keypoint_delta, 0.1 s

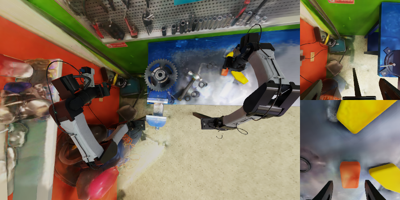R 360 780 235, -1 100 1, 96 1 -27, 51. L -372 522 98, -3 88 47, 100 1 4, 92. Camera 826, -20 98 4, 98 20 0

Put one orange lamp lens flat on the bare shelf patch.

R499517494504501490495500493 L500500500
